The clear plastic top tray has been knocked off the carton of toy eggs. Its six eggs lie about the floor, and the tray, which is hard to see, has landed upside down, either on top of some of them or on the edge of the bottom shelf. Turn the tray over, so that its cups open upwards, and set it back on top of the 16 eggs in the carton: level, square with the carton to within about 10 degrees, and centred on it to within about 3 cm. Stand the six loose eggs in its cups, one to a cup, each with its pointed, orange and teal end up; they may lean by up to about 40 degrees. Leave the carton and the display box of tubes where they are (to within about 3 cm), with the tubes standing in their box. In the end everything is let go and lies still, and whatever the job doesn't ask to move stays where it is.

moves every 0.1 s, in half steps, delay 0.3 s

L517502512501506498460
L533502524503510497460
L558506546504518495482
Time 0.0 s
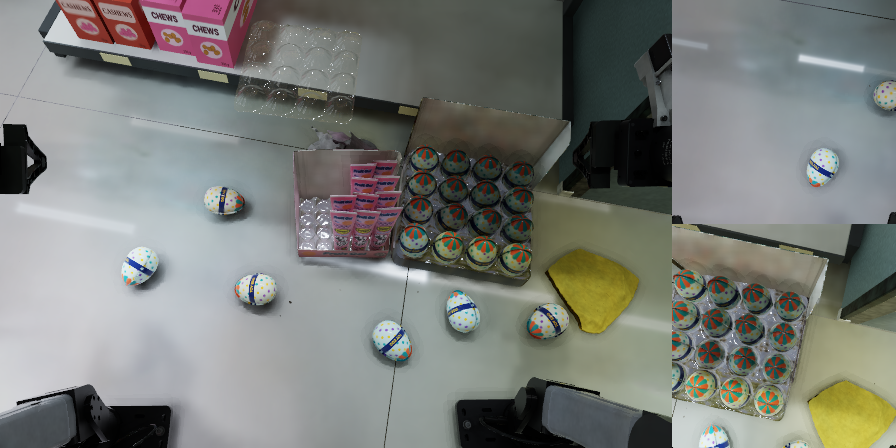C567 R588620326499588548600499503092 L412621322499589545600500502093

L578506561508522493500
L598510575509524491500
L612508583511524490500
L623508586514522489500
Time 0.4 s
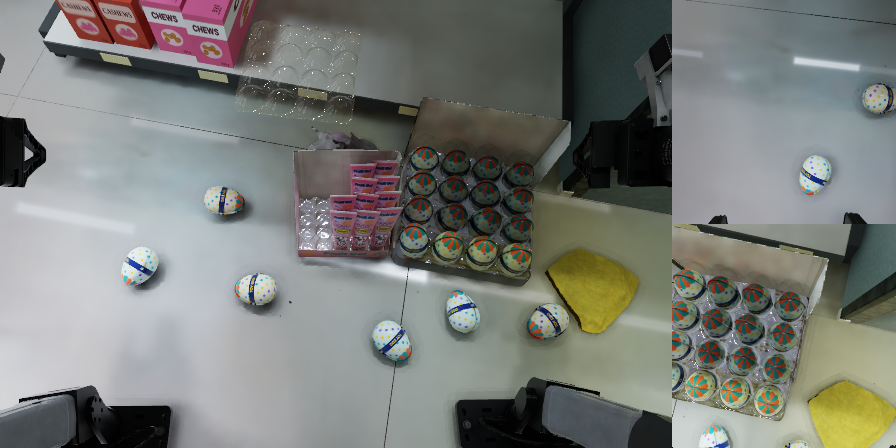C567 R588620326499588548600499503092 L418622327503588546600500494053

L624506589516520490500
L623502586519516491500
L621500587521514492500
L619494587524510491500
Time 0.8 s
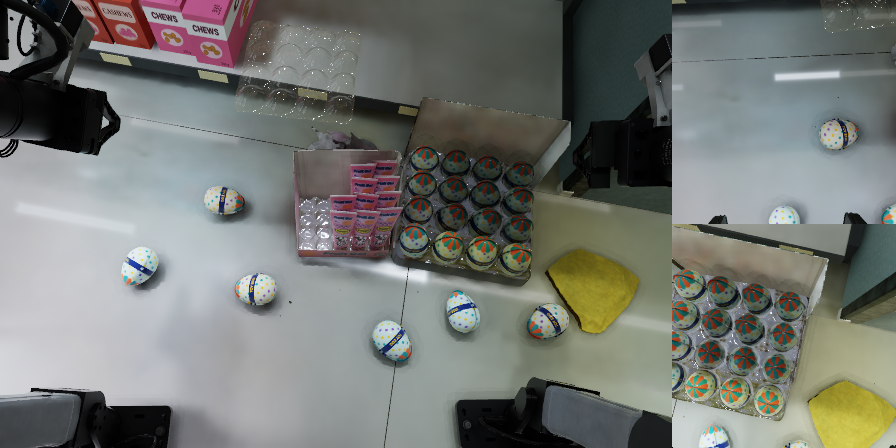C567 R588620326499588548600499503092 L437625341514585551597498476053

L615490589526508492500
L603486579525504494500
L587482570525502494500
L566478554520498494500
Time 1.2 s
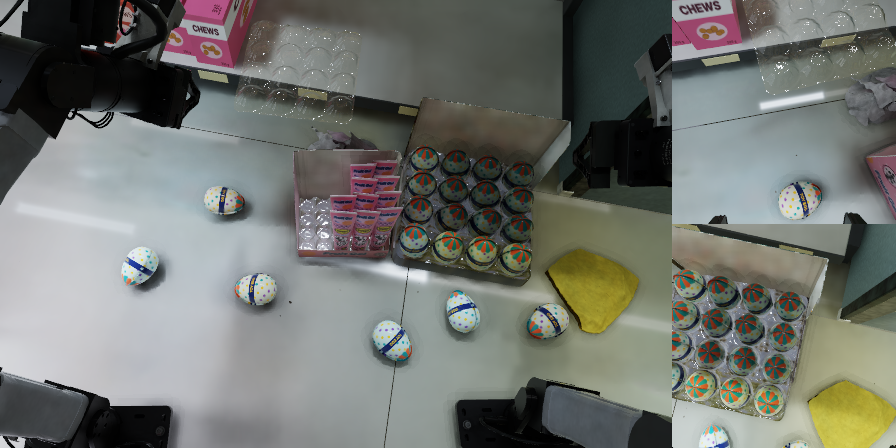C567 R588620326499588548600499503092 L458630356524579556593497464053

L550474545519498493500
L529470528513496495500
L515470520511496496500
L509468515511496496500
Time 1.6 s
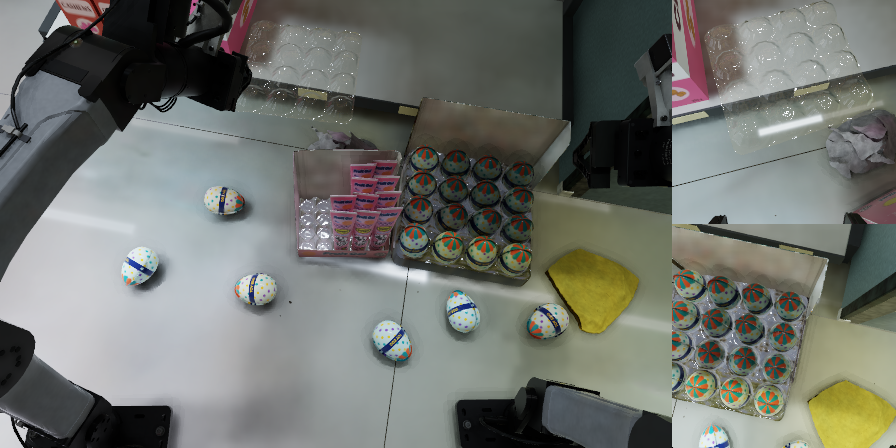C567 R588620326499588548600499503092 L472632365528573562592499460053

L509468513509496495500
L510470511509496495500
L510470511509496495500
L507476508506498496500
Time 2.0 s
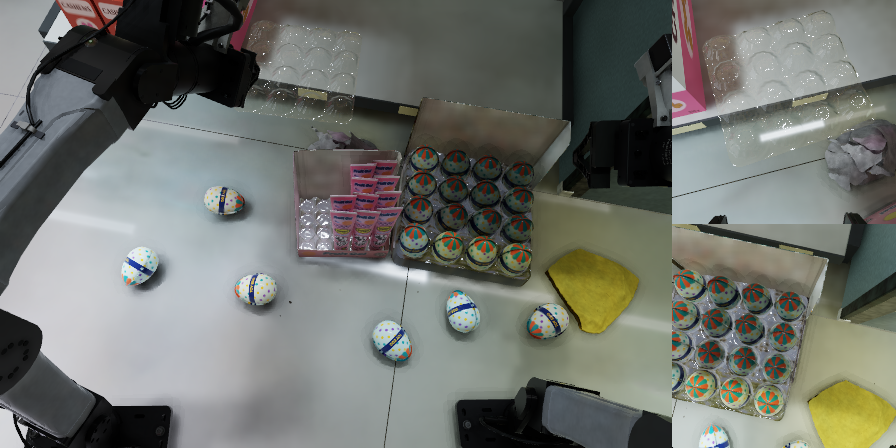C567 R588620326499588548600499503092 L474632367528572564592500460053

L504484506
L502494505
hold
hold
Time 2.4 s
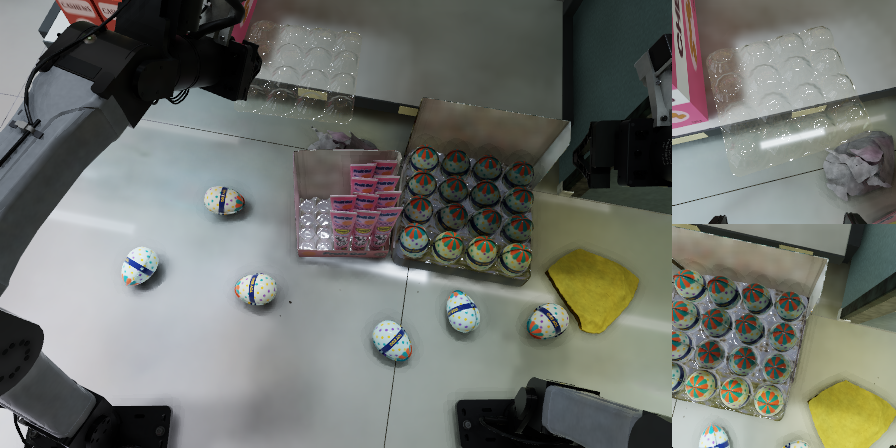C567 R588620326499588548600499503092 L475629368528569566592499461053

hold
hold
hold
L510512511500496500500
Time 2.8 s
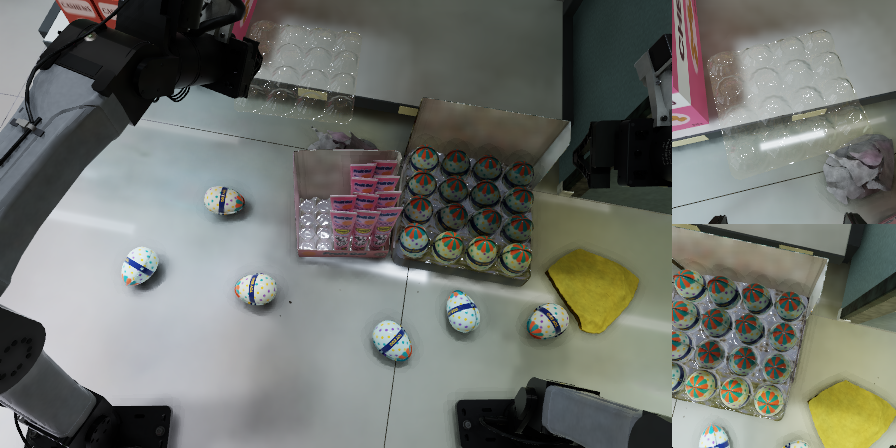C567 R588620326499588548600499503092 L475629369528569566592499462053

L520524524500494500500
L537552545499486502500
L545572560496480505500
L556592576498474504500
L557600587501468503500
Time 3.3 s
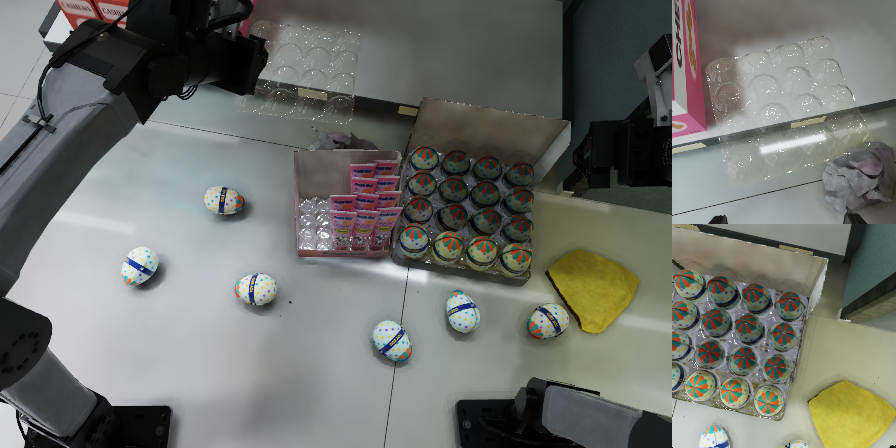C567 R588620326499588548600499503092 L477630372528568568593499463053

L557604592507464499500
L555604593512462497500
L545600586512464497500
L531594582512468497500
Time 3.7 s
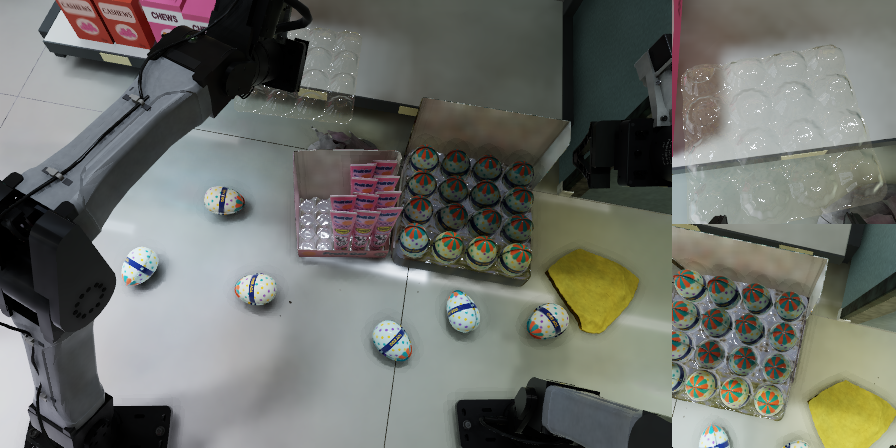C567 R588620326499588548600499503092 L489646385520568571596500473053

L509580563508476497500
L488570545504484500500
L483552528502490501500
L484540521502494501500
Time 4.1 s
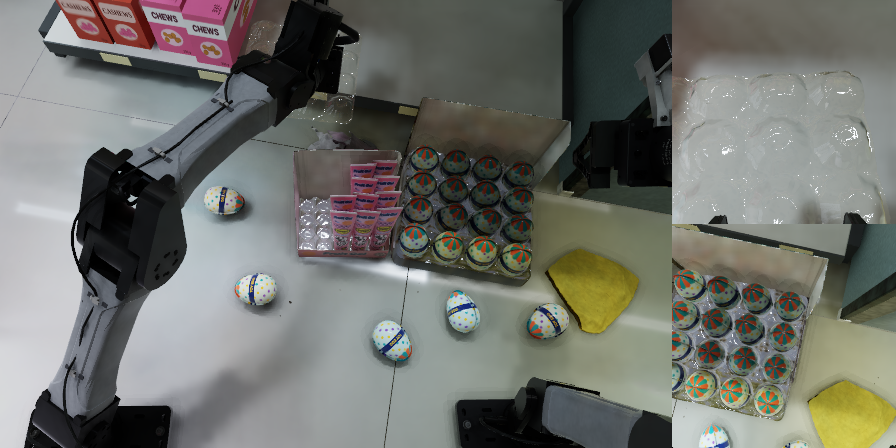C567 R588620326499588548600499503092 L500664399510563577599500487053

L486538516
L485544513
L482540510497496503500
L480534506496496505500
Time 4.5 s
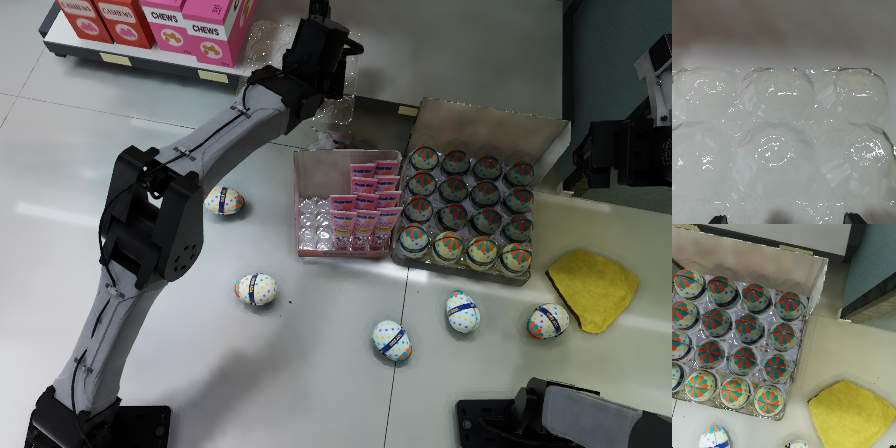C567 R588620326499588548600499503092 L501672403508561579600499491053

L480526504497496503500
L479524504497496503500
L479524504496496505500
L479526502496496505500
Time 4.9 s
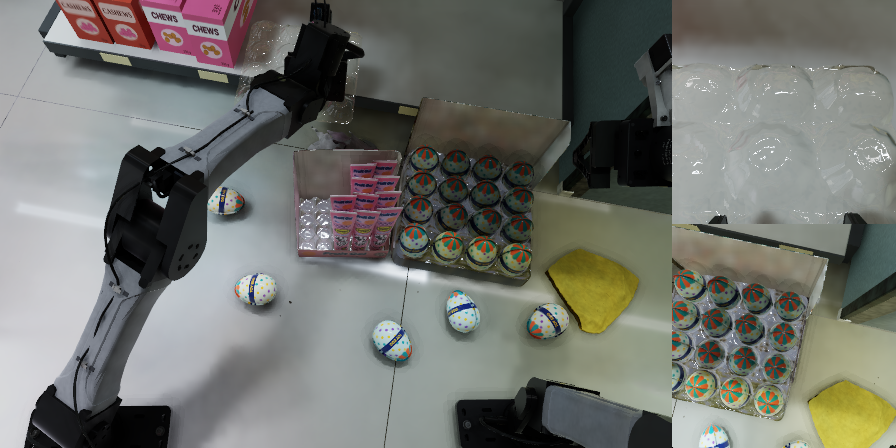C567 R588620326499588548600499503092 L501674404509560580600498491053

L479526502496496505500
L486522498496498505500
L493520497
L498514495
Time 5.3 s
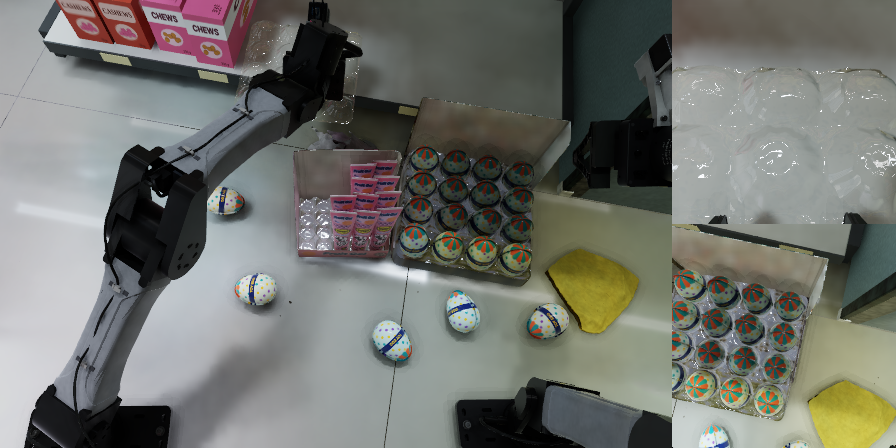C567 R588620326499588548600499503092 L501674405508560580600498491053

L500510496
L500506496
L502506496
L500506496
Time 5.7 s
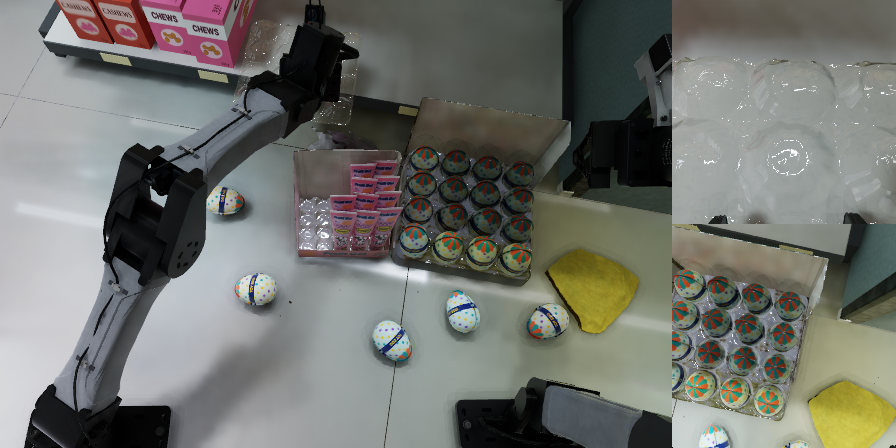C567 R588620326499588548600499503092 L499676405506561579600499493053

L502506496
L502506496
L499506497
L499506497
L499506497
L499506497
L499506497
L499504497497500501520
L501504498497500501520
L502510496496502500511
L502516496
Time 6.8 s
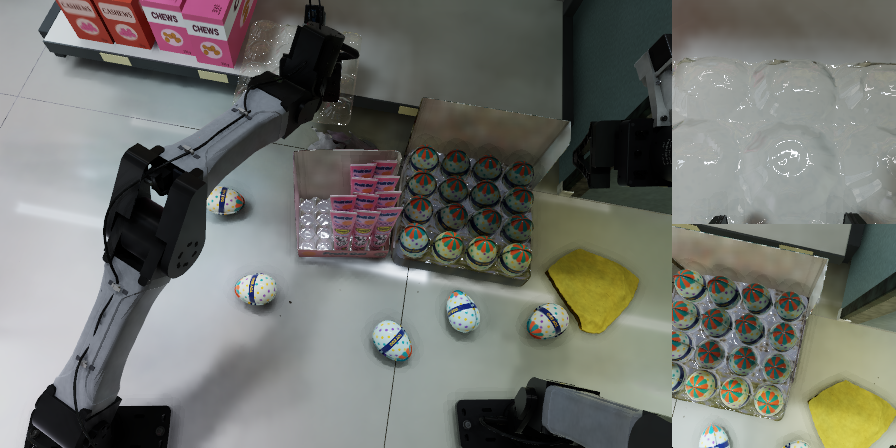C567 R588620326499588548600499503092 L499675405506560580600499493057

L501514498
L503514499
L501512498
L501512498
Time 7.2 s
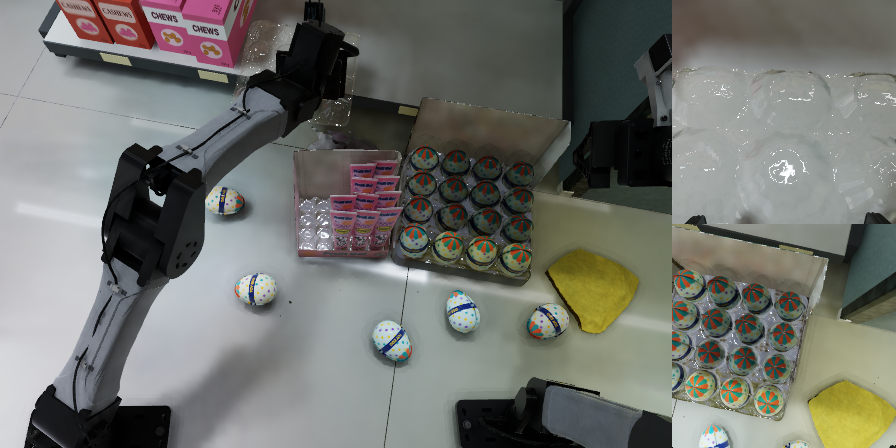C567 R588620326499588548600499503092 L499674405506559580600499493072

L514512498497524501500
L528512495499548502500
L534514489498574504500
L538514480498592505500
L536514474497600507500
L533514471498600505500
L526498472500574504500
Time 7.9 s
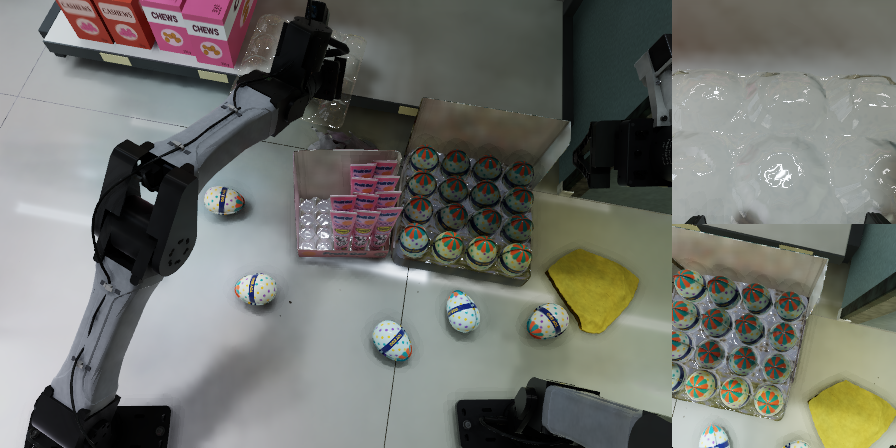C567 R588620326499588548600499503092 L500674406522559578597499474072

L524486476503550503500
L519470482505528502500
L515454487506516501500
L509438491507510499500
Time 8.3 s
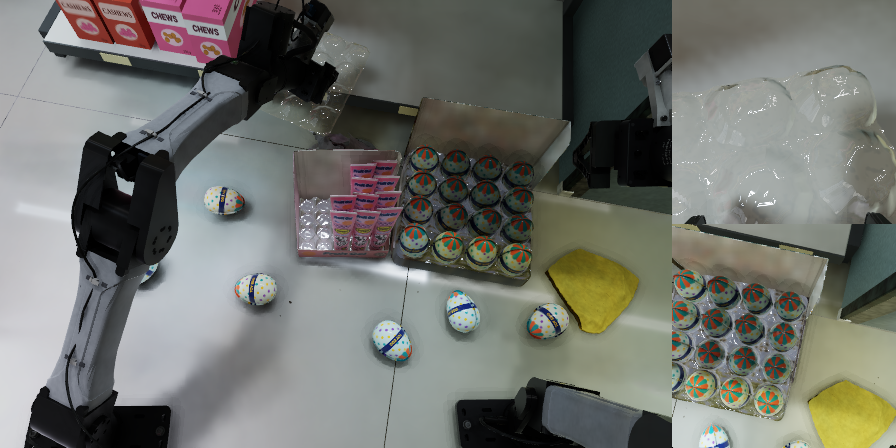C567 R588620326499588548600499503092 L501674404549562562580498439072

L506424492508508497500
L506424496511506496500
L508424501513504495500
L508426506514504493500
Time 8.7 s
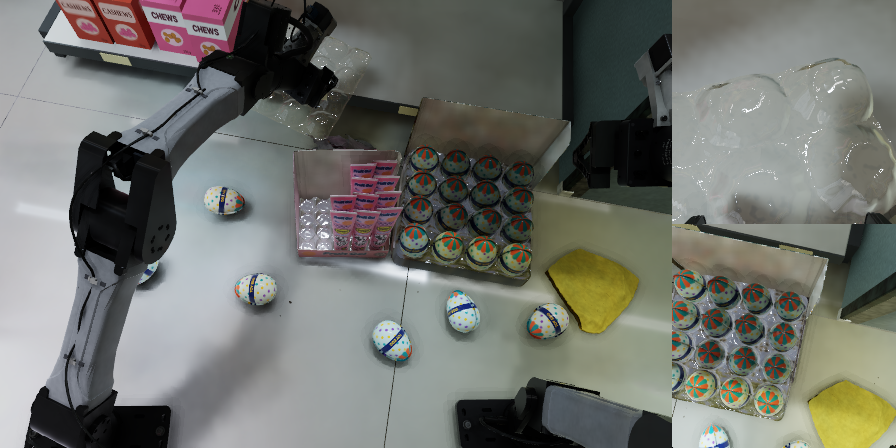C567 R588620326499588548600499503092 L501675402551565556575498434072

L508424506514502493500
L508424506514502493500
L508426506514502493500
L507428508514502493500
L507430508516502494500
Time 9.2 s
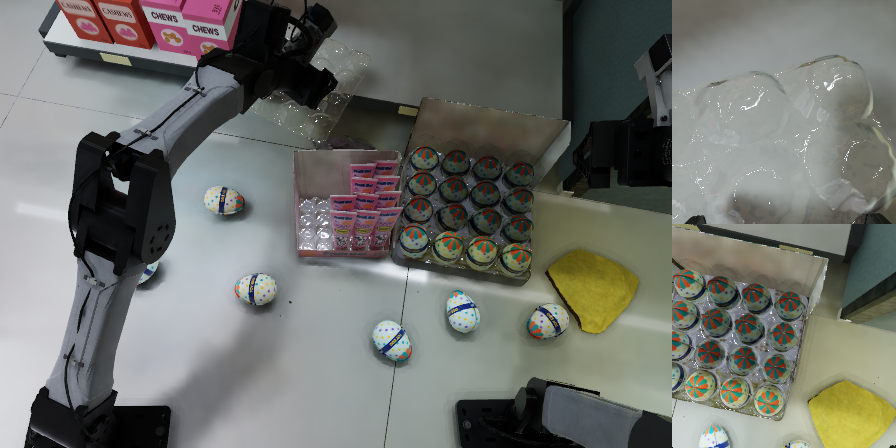C567 R588620326499588548600499503092 L501675401552566555574498433072

L507432508516502494500
L507436508514502493500
L506452507511500494500
L506476507506500496500
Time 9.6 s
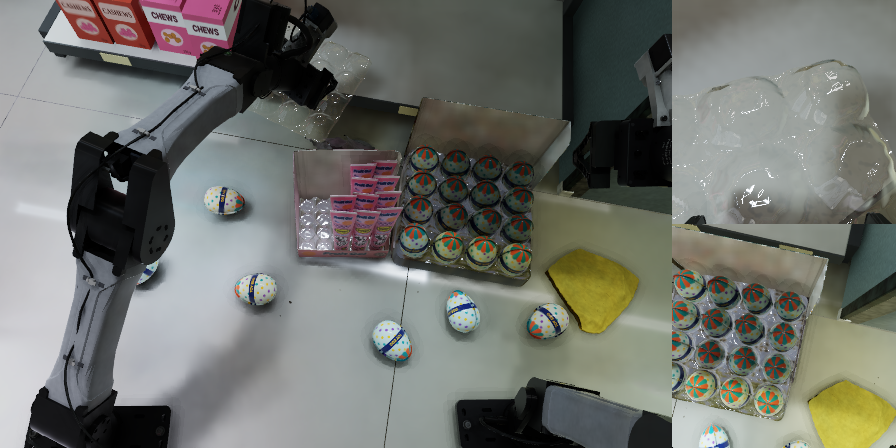C567 R588620326499588548600499503092 L501673400552566554574498433072

L503496503
L502506501
L500512500
L500514500
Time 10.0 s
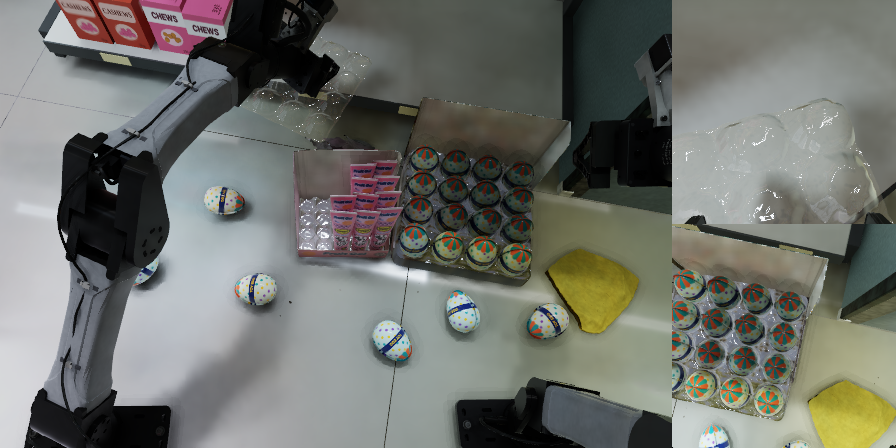C567 R588620326499588548600499503092 L502665401554561558573500432072

L500512500
L500512500
L500512500
L500512500
L500512500
L500512500
R498502486503496508500 L494510493494492495495
R496504470505492513500 L489506486488484488495
R488508444513484524500 L476506471478468475494
R478502427524476530500 L465494456473454463494
R465500416533474535500 L454470446469440447494
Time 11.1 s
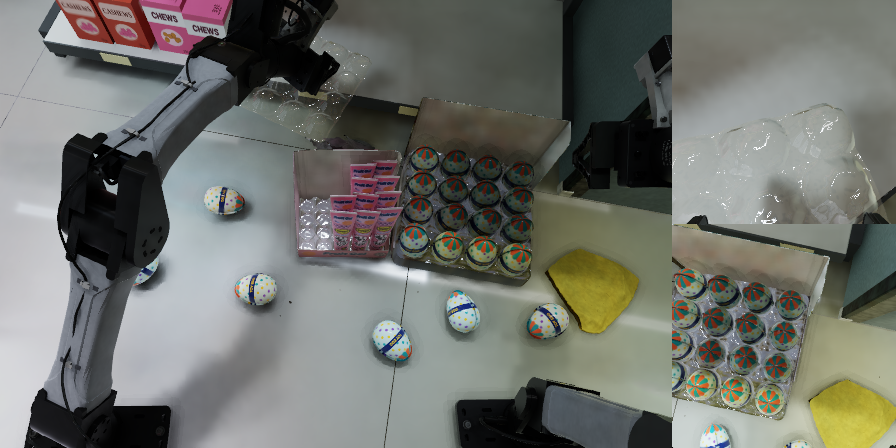C567 R588621325498588548600501503092 L502665401554560559574499433069

R454500418539472535500 L447458439468428435494
R451500429536476532500 L441466432464424424494
R452496446537478525500 L438480428461422417494
R460492467532482517500 L436498427462426410500
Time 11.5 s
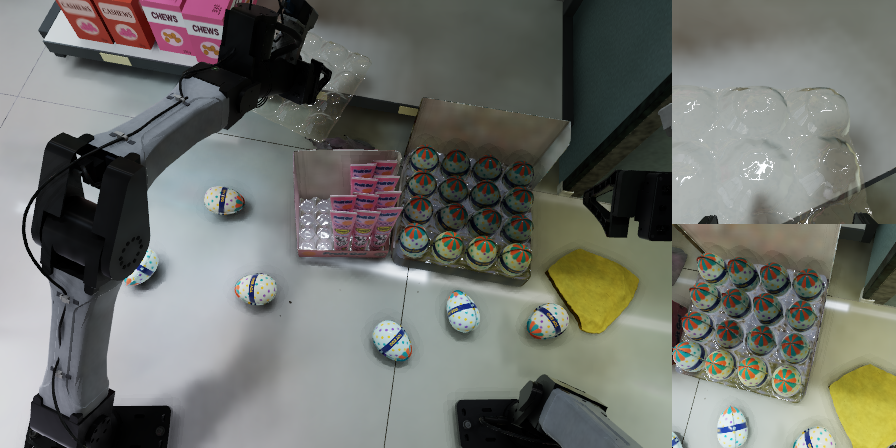C567 R590624314487584553599513504092 L499667396554558561582481446061

R468492479528486511500 L434506428463428407500
R475488493522488505500 L435518431467432402500
R481490498516490503500 L436526432469436398500
R484492502512492503500 L441550436475442401500
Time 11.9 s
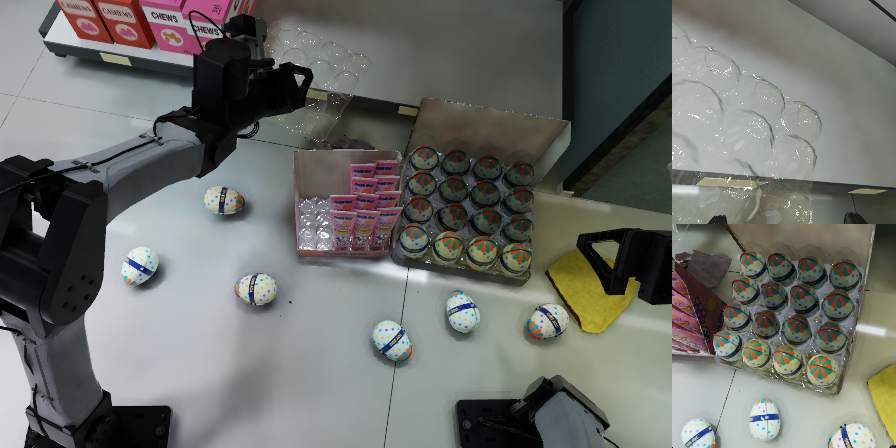C567 R585626302473573563596526510092 L492659385552541575576437482054

R488494501507494503500 L444568440480444403500
R489494500507496503500 L454588457484452423500
R491494500505496502500 L459622470481458439500
R491496500505498502500 L463630494478468466500
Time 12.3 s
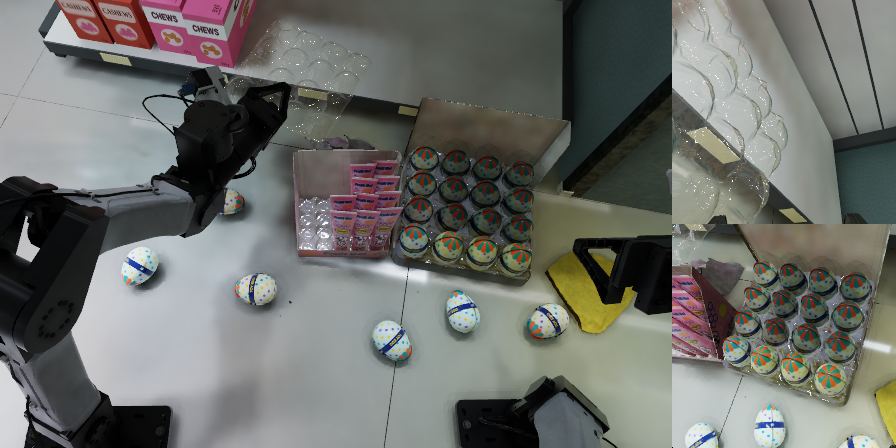C567 R583626301471569566595527514092 L486658375547518587535406500054

R494498499 L467610509481476483500
L472568509488484492500
L479532508494488495500
L480512504497490497500
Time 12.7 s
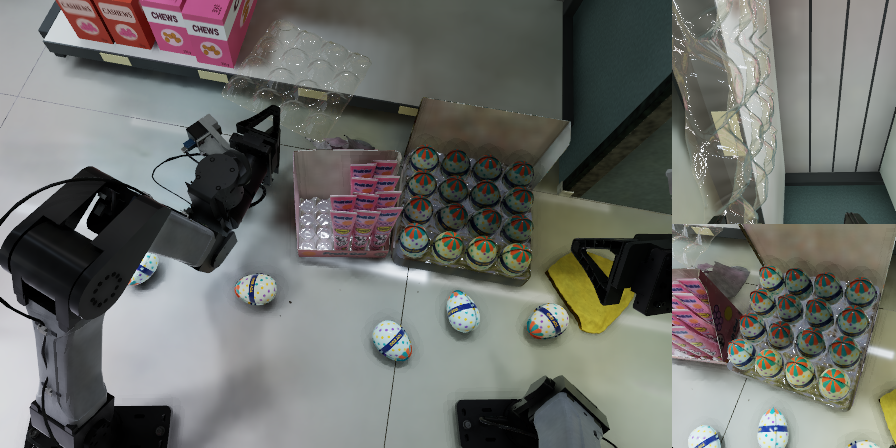C567 R582625301469567567595527516092 L483669372537507593505400506054

L482508505499490497500
L481512503498490499500
L481512503498492499500
L484514502496494500500
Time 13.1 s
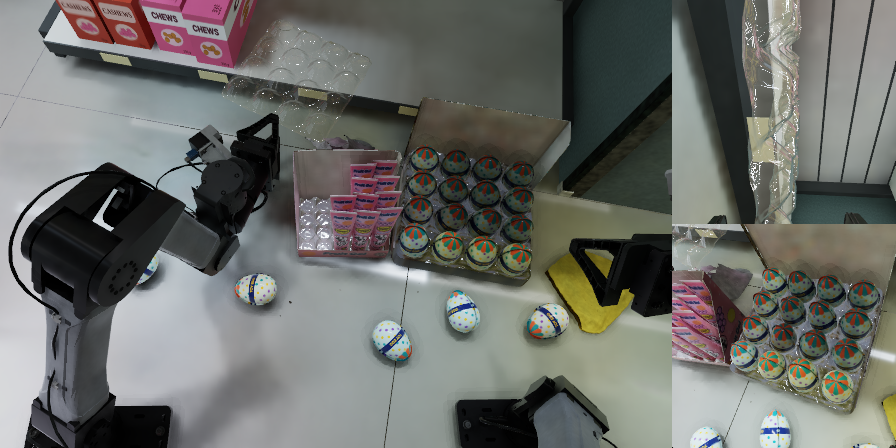C567 R582625301469567568595527517092 L483674373535509593502400509054

L489514500
L492510499
L495510498
L495510498
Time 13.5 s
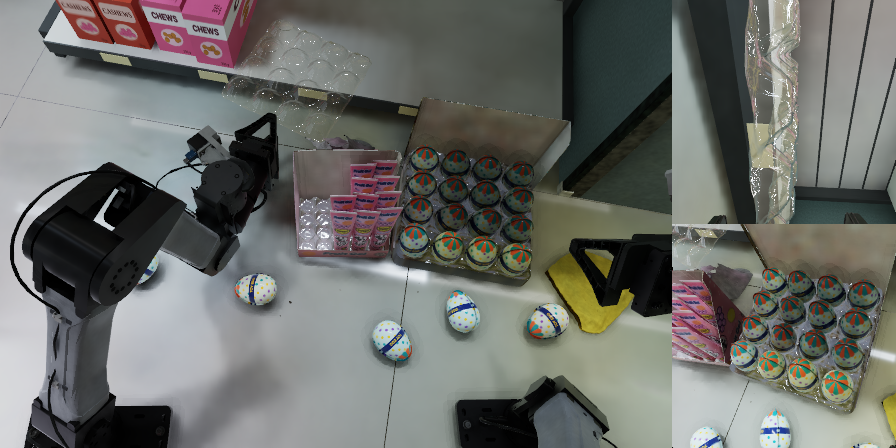C567 R582625301469567568595527517092 L482674373532509594501400509054

L495510498
L497508497
L500508496
L500508496
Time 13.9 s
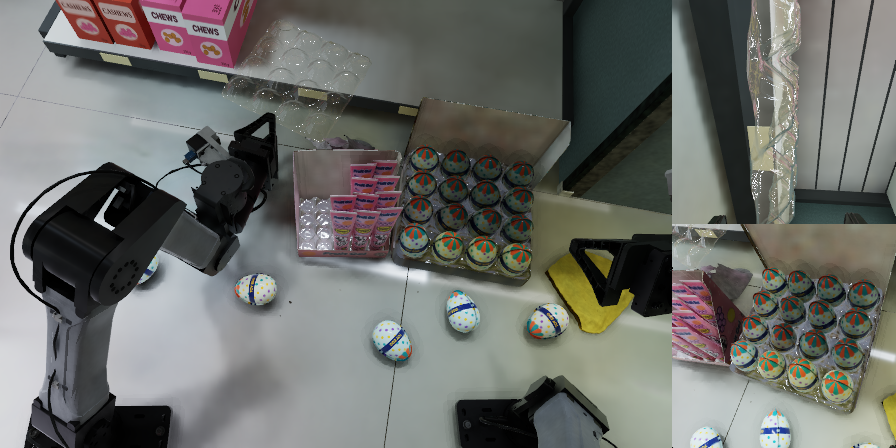C567 R582625301469567568595527517092 L481674373532509594501400509054

L500508496
L500506496
L501504498
hold
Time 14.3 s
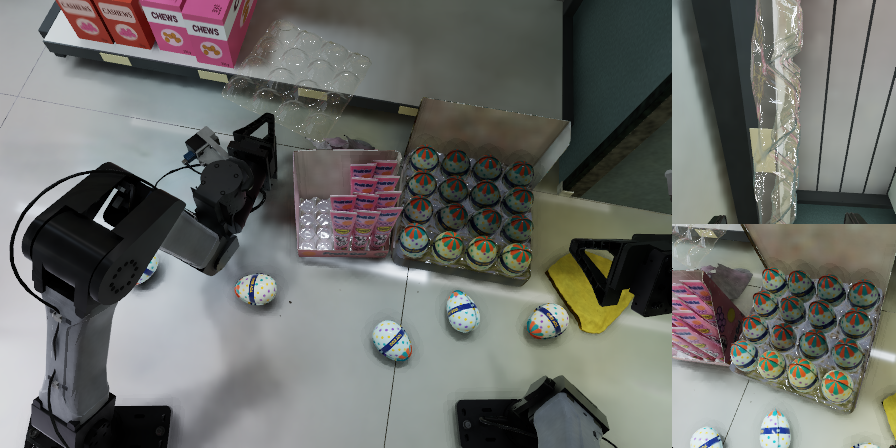C567 R582625301469567568595527517092 L481675373531509594501400510054

hold
hold
L507500514
L511500529
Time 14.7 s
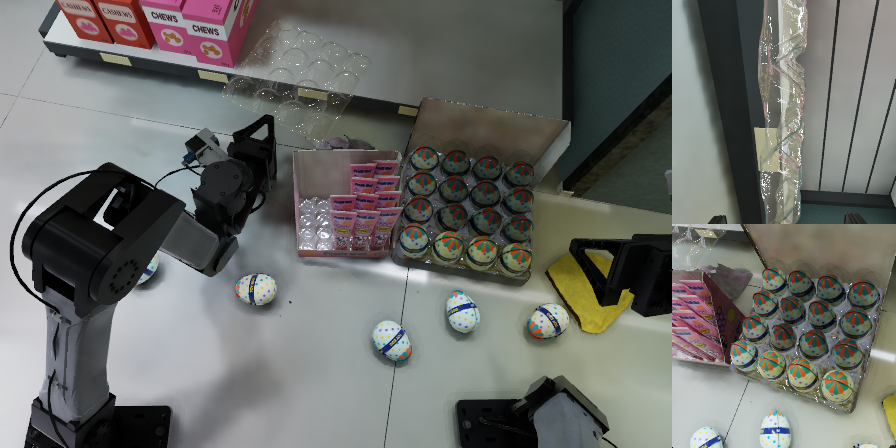C567 R582625301469567568595527517092 L481675373531510594501401510054

L515494544
L518478557508500497500
L518472557509500495500
L518476552508500497500
L515478535508502497500
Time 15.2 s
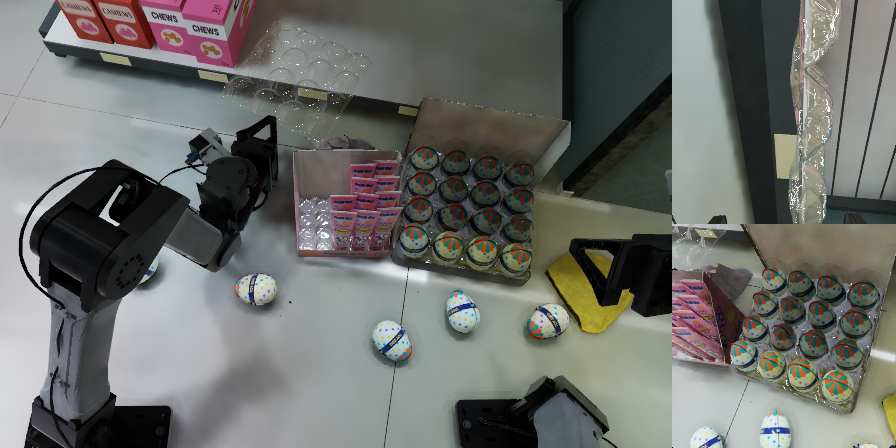C567 R582625301469567568595527517092 L481679376531514594503401514054

L512476523508502497500
L509478515506502496500
L509476515508502497500
L509476515508502497500
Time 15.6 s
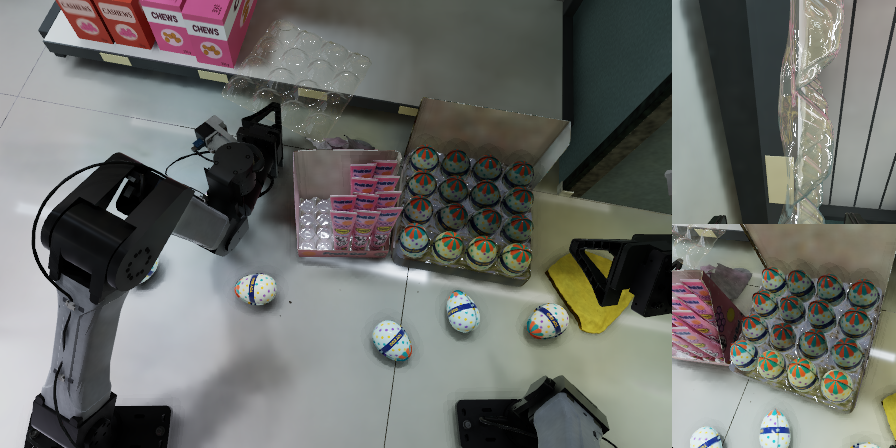C567 R582625301469567568595527517092 L483679382530513595503401513054

L509476513506502496500
L507478510505502498500
L506486507
L503490503
L502494501
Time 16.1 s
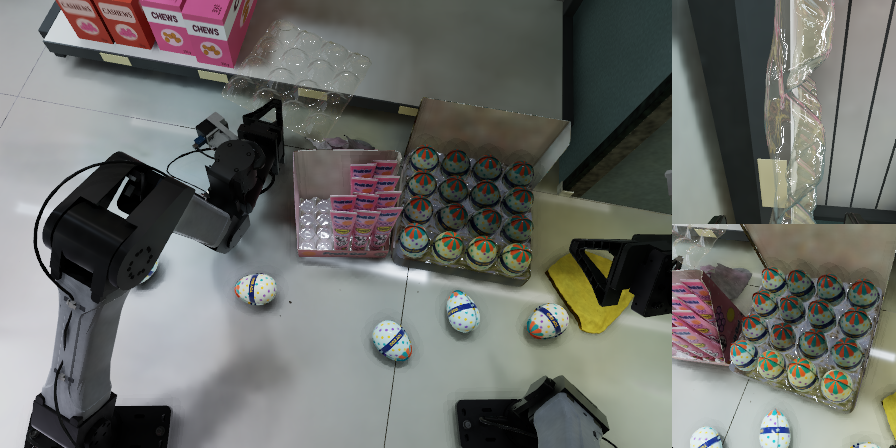C567 R582625301469567568595527517092 L483677383530511595502401511054

hold
hold
hold
hold
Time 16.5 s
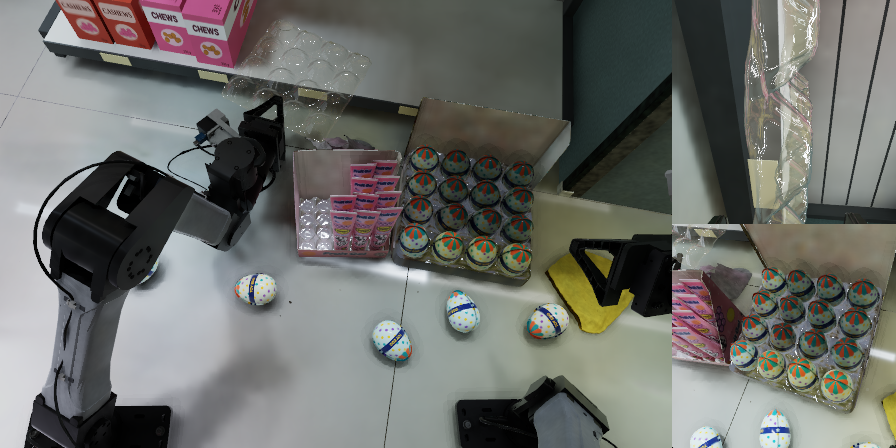C567 R582625301469567568595527516092 L484676384530510595501401510054

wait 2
L500496500500500500495
L500496500500500500495
L500494500500500500491
L500494500502500501491
L500490500502500501491
L500488500502500501491
L501486503501500498491
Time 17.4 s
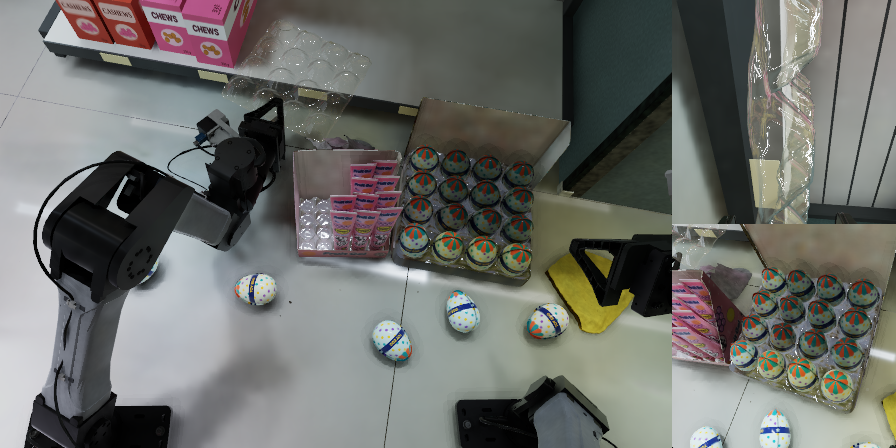C567 R582625301469567568595527516092 L484677384531511595501401511046

L501482503501500498491
L501474503503500499491
L501466503503500497491
L502458505506500496491
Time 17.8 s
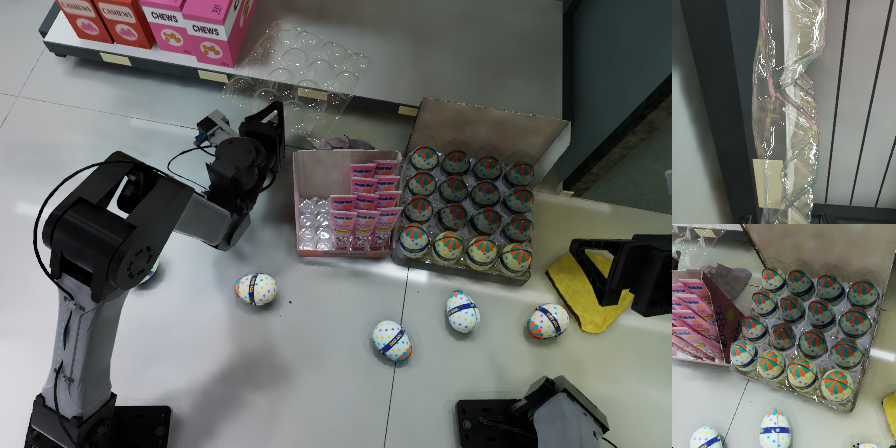C567 R582625301469567568595527516092 L484677384530512595503401512030

L502450505506500496491
L502452505506500496492
L503458503503500497493
L501452487501502498494
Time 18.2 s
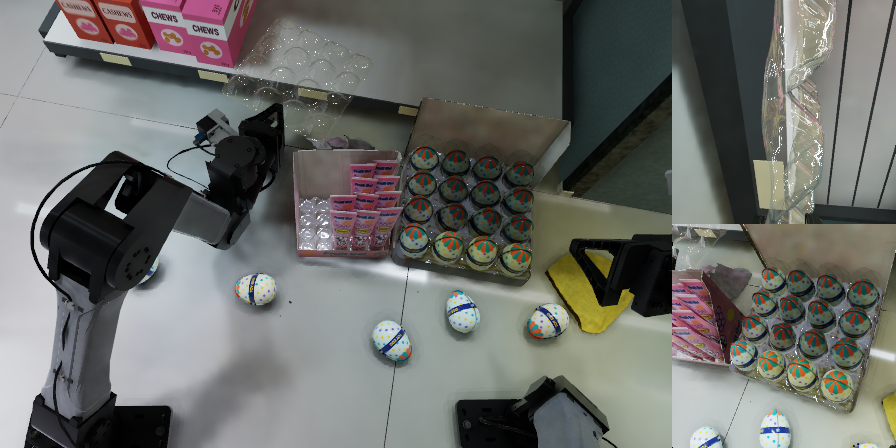C567 R582625301469567568595527516092 L484676384530512595503401512017

L500442471501502498495
L506420457500508509495
L512408448501514518495
L538372454510530537495
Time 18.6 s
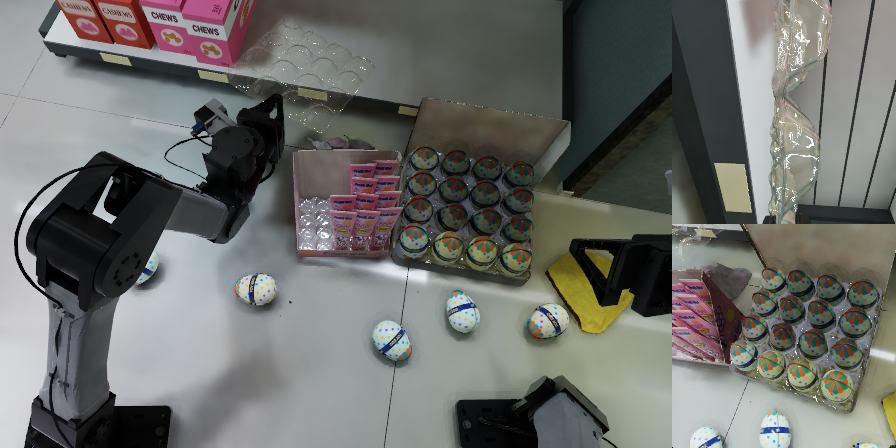C567 R582625301469567568595527516092 L484669385530509595501400509010

L564352456516544553495
L580352459522550567495
L590346462533554572495
L587360458541552575506
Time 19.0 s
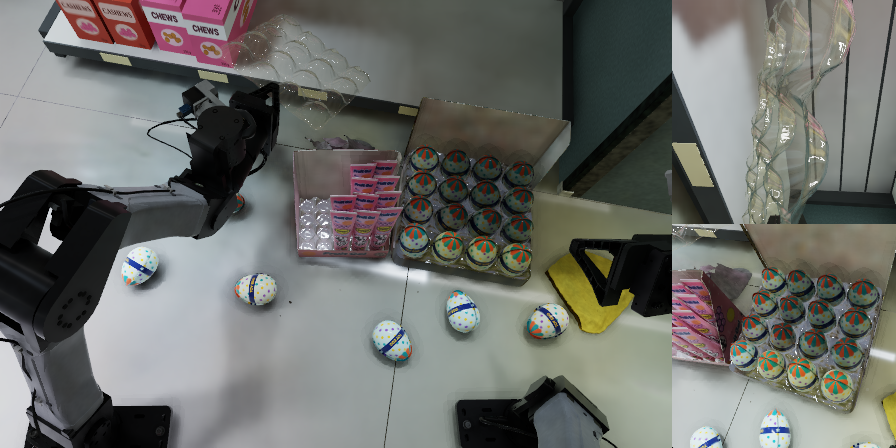C567 R582625301469567568595527516092 L484656380535518592515402513007

L579376457546550578500
L571396455550546579500
L564404454552546578500
L559414452556544576500
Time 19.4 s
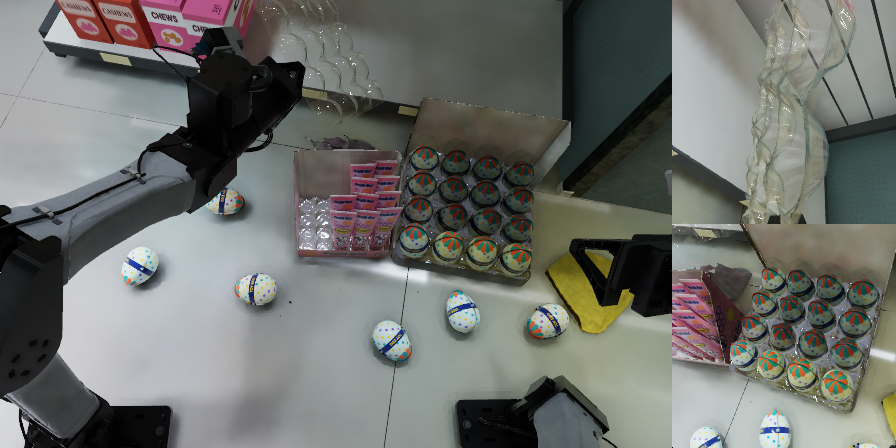C567 R582625301469567568595527516092 L496640375549529582553415499007

L554416452561544574500
L552424449564542573500
L548430447566542573500
L547438444569538571500
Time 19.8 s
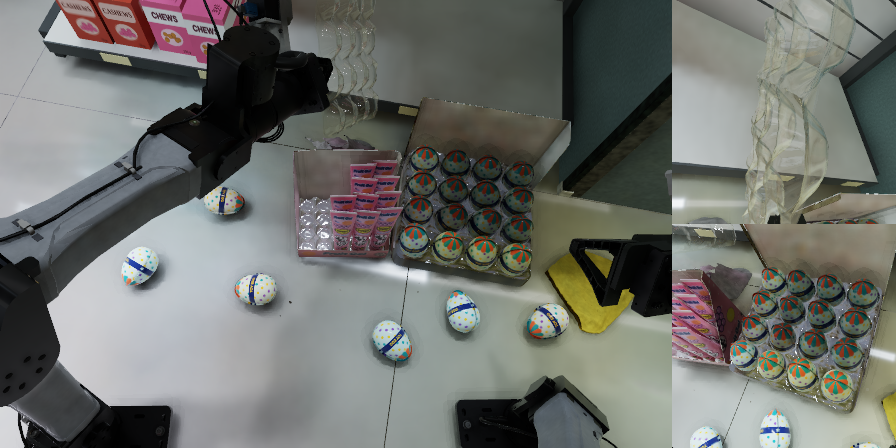C567 R582625301469567568595527516092 L505632369555537575578446470007

L548440443572536570500
L550450437572532570500
L551458431574528570500
L546466431574520570500
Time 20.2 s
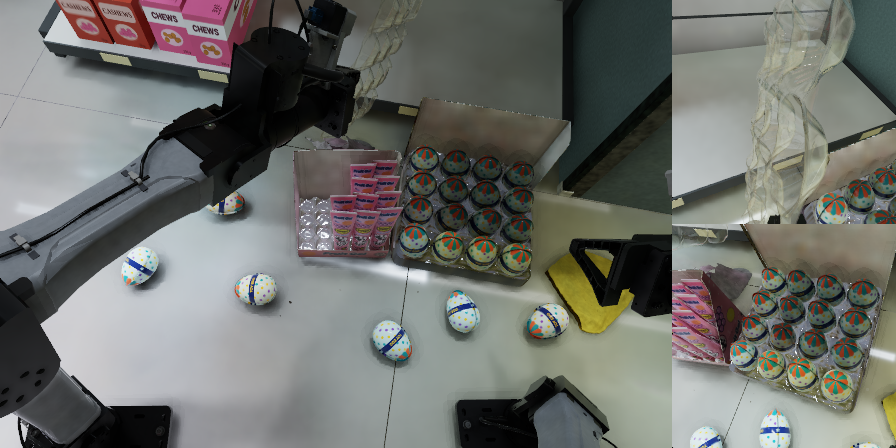C567 R582625301469567568595527516092 L514629360559538571579488440007

L539476432575514571500
L534490434575506571500
L528508434572500574500
L528526427569496580500
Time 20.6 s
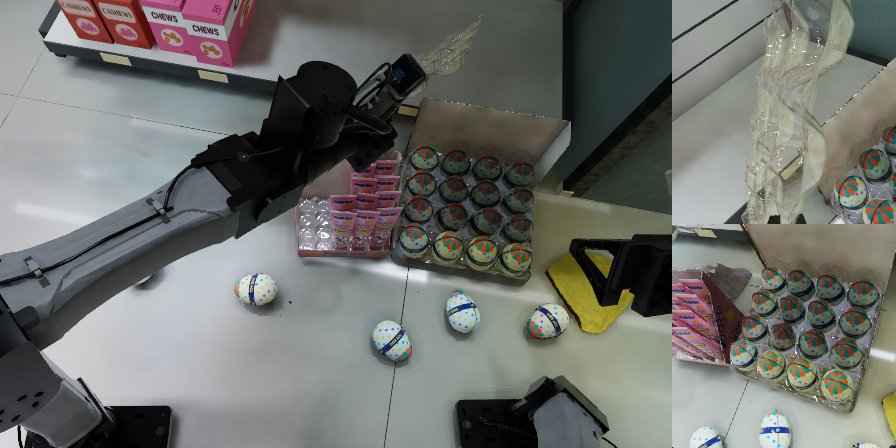C567 R582625301469567568595527516092 L525626349560535572562536430007

L531538422567492581500
L539564408563490583500
L548594399559486588500
L554614390553484583500
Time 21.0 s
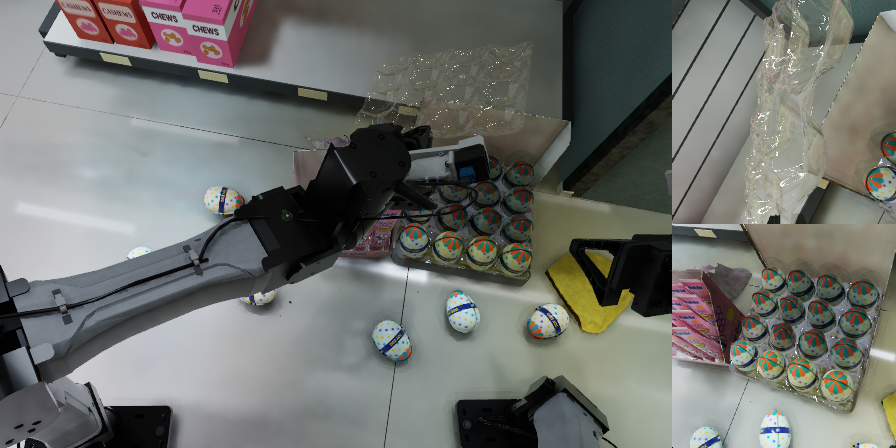C567 R582625301469567568595527516092 L535625336556526579537577448007

L552614390547484572500
L554616410535484553500
L558618430527482537500
L543598478512476503500
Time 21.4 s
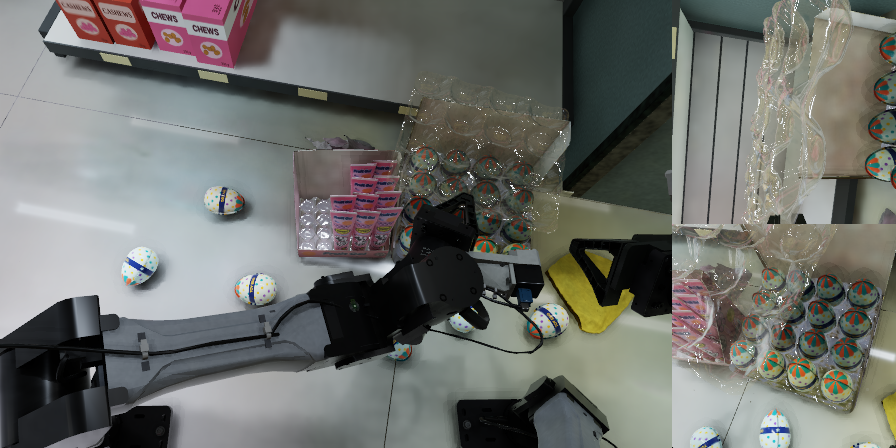C567 R582625301469567568595527516092 L548635317549520585504597475007

L524578511498472475500
L506546536495476472500
L498528548495482476500
L493512539498486484500
